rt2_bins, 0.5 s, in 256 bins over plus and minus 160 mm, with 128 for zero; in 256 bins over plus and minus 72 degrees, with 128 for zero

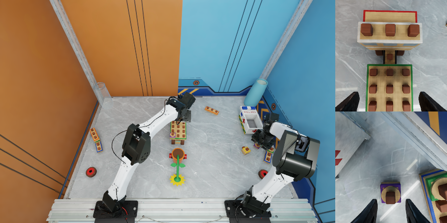R 322 -468 35, 17 -18 -97, -75 -66 -1, 41. L 453 -3 128, 51 -3 -86, -7 -100 -1, 85. Camera -135 58 871, 65 1 -76, 0 -100 -1

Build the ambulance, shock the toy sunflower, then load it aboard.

0 129 128 126 128 129 127 144 128 128 128 128 128 128 26
